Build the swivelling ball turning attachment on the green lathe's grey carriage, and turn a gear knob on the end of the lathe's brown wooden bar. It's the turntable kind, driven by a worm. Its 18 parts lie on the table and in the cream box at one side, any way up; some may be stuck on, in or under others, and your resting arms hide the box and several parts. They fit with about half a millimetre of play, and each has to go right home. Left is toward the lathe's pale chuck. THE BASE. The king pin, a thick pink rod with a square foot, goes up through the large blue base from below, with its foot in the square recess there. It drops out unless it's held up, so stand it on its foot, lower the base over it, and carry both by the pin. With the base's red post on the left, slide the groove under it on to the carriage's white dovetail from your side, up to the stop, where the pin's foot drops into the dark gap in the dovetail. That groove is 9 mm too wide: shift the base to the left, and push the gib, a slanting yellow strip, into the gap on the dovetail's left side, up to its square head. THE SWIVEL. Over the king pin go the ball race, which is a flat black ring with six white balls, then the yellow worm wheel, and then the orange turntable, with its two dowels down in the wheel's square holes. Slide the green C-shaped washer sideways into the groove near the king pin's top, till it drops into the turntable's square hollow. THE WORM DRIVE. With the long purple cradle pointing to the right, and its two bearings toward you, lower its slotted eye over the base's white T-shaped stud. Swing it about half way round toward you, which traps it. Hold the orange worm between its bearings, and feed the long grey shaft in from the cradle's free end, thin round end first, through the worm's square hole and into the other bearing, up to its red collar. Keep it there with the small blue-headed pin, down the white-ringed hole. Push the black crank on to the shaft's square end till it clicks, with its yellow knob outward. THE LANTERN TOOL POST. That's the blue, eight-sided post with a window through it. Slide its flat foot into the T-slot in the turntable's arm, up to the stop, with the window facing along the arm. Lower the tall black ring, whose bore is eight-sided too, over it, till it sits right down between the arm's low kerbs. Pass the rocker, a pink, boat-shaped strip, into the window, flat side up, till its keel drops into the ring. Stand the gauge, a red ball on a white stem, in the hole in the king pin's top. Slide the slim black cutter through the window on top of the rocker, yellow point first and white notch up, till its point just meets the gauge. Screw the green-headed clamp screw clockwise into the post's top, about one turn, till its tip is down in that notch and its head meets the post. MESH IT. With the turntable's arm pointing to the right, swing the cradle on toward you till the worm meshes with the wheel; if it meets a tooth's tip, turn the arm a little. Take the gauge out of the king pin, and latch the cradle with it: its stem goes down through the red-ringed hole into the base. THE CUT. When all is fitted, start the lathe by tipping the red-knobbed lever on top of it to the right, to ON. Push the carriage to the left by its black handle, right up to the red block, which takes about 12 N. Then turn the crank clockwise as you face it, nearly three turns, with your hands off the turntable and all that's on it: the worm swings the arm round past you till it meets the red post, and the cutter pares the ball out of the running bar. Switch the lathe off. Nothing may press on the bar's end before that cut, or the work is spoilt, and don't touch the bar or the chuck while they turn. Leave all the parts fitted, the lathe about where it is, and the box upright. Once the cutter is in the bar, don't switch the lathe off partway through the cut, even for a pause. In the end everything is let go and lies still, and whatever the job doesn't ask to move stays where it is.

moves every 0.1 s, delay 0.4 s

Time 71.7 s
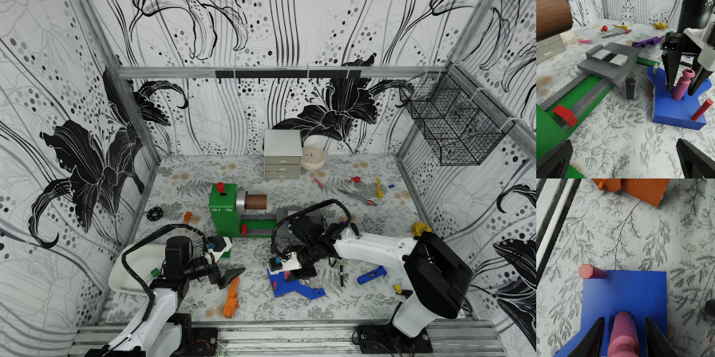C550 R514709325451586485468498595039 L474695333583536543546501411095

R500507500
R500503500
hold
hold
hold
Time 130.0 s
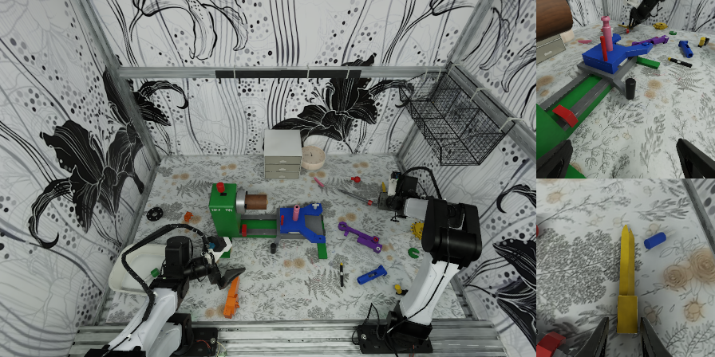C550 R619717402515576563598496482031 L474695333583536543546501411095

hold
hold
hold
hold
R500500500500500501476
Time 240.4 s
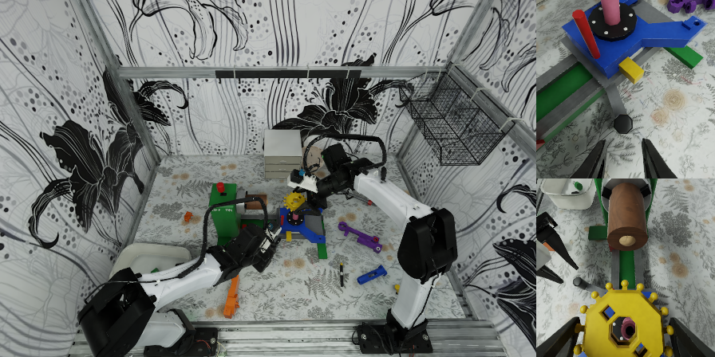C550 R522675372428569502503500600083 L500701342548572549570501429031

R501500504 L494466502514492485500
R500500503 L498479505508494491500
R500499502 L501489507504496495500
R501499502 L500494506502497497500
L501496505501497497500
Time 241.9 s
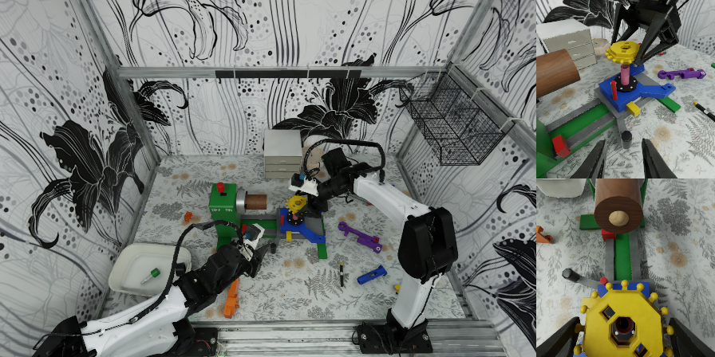C550 R524681373431572505507499600083 L496680337560535572577501436031

hold
R499504500
R499507500498500500490
R499508500
R498507501
R498506501
R498505501
R499505501
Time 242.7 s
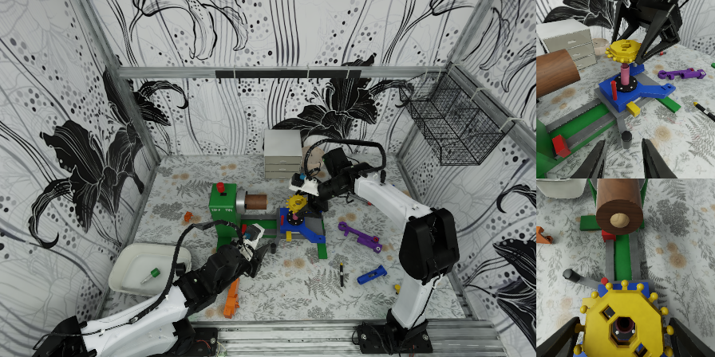C550 R524680373431572506507499600083 L496680337560535572577501436031

R499506500
R498505500
R498505500
R499505500
R499505500
R499505500
R499505500
R499504500
R499503500
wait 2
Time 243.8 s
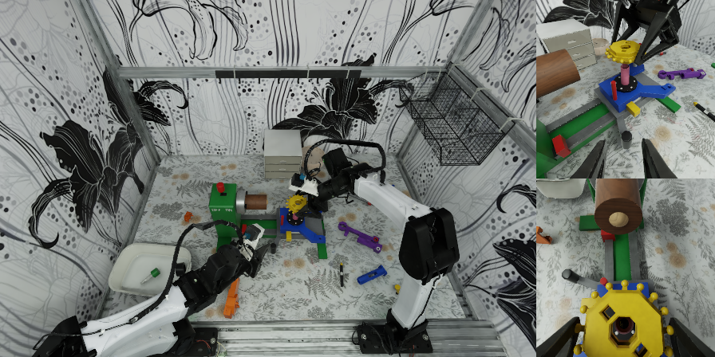C550 R524681373431572506507499600083 L496680337560535572577501436031

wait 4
R499502499
R499505499
R499508499
R499510499
R499510499
R499510500
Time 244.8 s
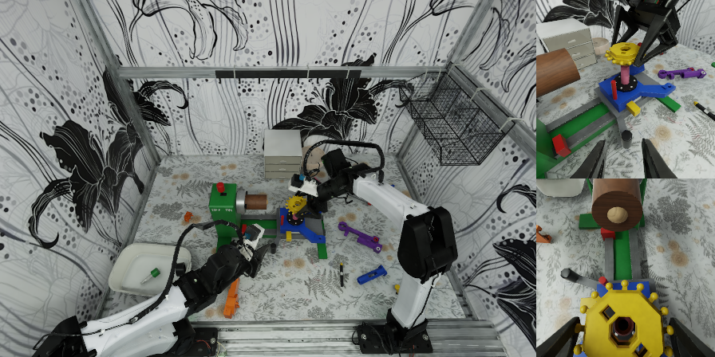C550 R524682373431572505507500600083 L496680337560535572577501436031

R500509500
R500510501
R499510500
R499510500
R499511500
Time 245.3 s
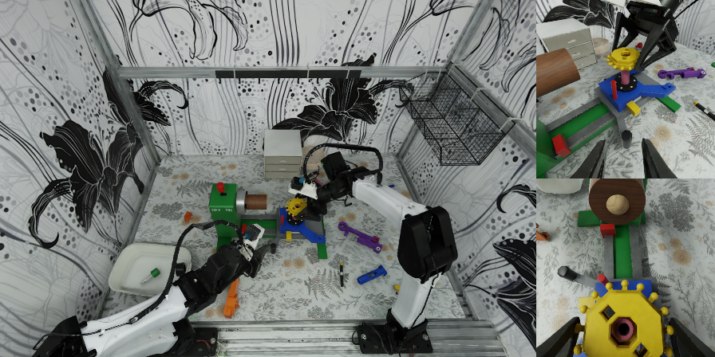C550 R524685373431572505507500600083 L496680337560535572577501436031

R500512500
R500511500
R500512500
R500511500
R500511500
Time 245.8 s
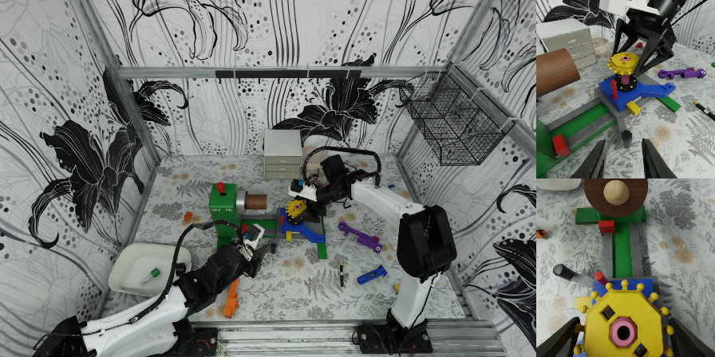C550 R524688373431572505507500600083 L496680337560535572577501436031

R500511500
R500511500
R500511500
R500512500
R500512500
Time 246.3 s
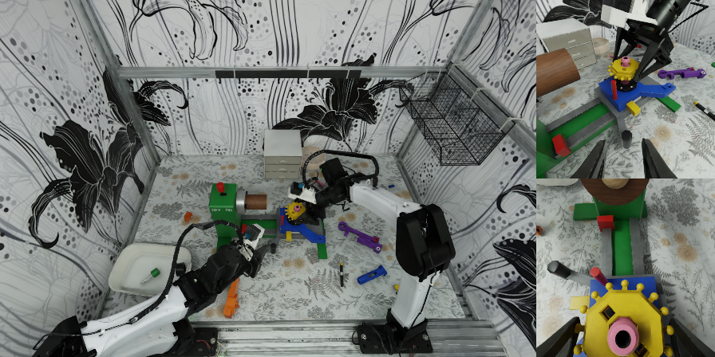C550 R524692373431572505507500600083 L496680337560535572577501436031

R500512500
R500512500
R500512500
R500511500
R500508500
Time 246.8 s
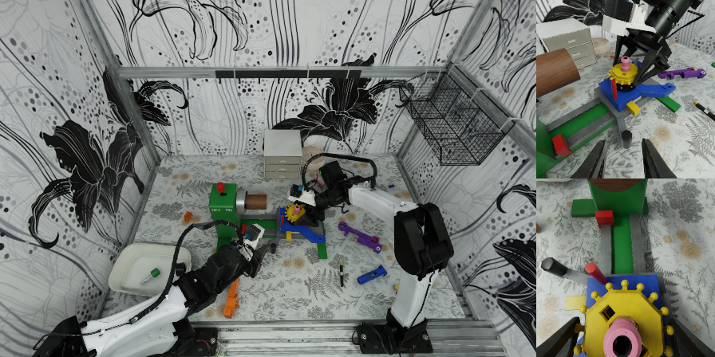C550 R524695373430572505507500600083 L496680337560535572577501436031

R500506500
R501504500
R500503500
R500504500
R500503500
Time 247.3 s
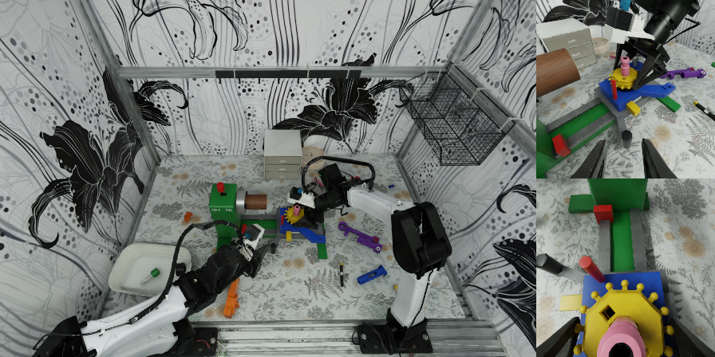C550 R524698373430572505507500600083 L496680337560535572577501436031

R500503500
R501503500
R501502500
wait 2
R501501500500499499514
R501501500501499499511
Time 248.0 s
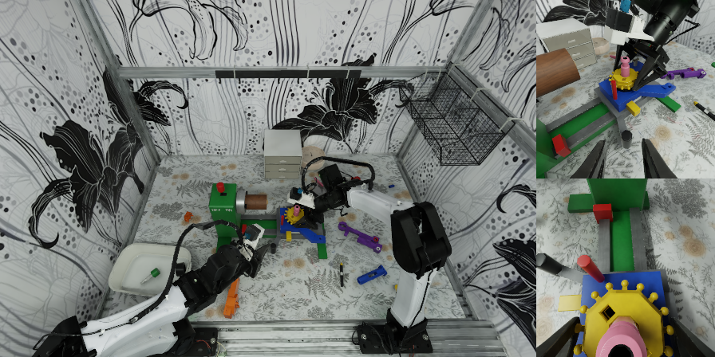C550 R524698373430572505507500600083 L496680337560535572577501436031

R500501500500500499509
R501502499
R501502498
R501502498
R509494498
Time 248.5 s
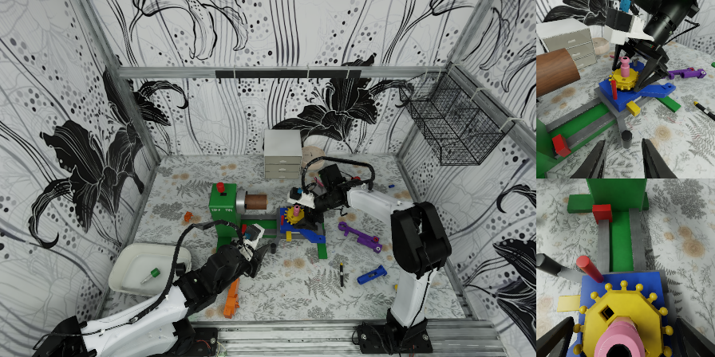C550 R524698373430571505507499600094 L496680337560535572577501436031

R517486497
R524478497
R528469499
R521468499503500501500
R512473497503499502500
R504480495502498502500
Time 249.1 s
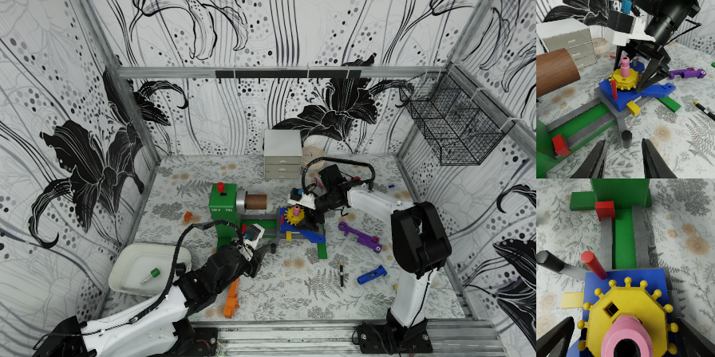C550 R525699372431573503506502600094 L496680337560535572577501436031

R501485497502498502500
R501485498502499502500
R500485500502499502500
R501486500502499502500
R501488501502500502500
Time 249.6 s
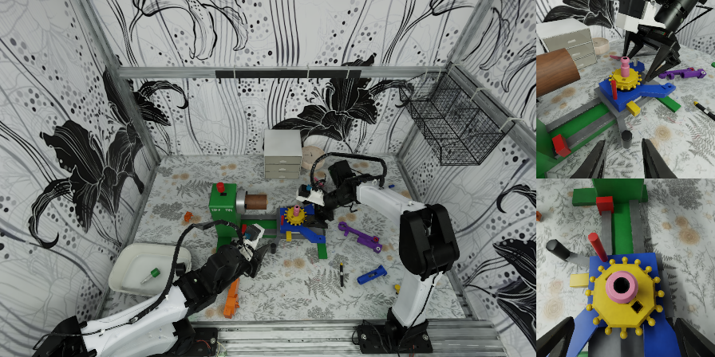C550 R532694372432574504507502600094 L496680337560535572577501436031

R501494500
hold
R501502500
R501503500
R501503500
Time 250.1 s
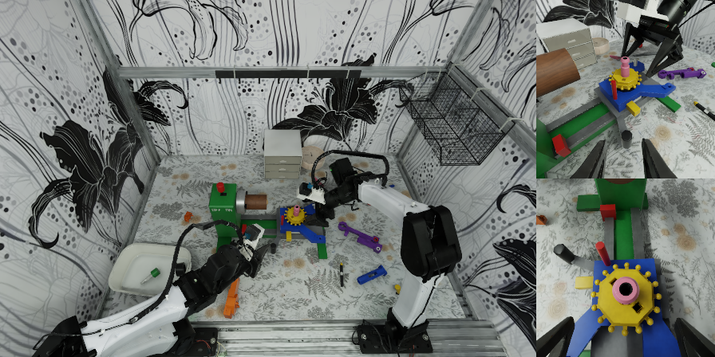C550 R531691372431572504506500600094 L496680337560535572577501436031

R501503500
R500503499
R500503499
R500503499
R500503499
R500503499
R500503499
R500502500
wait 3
R514495500501504494500
R528489498501508488500
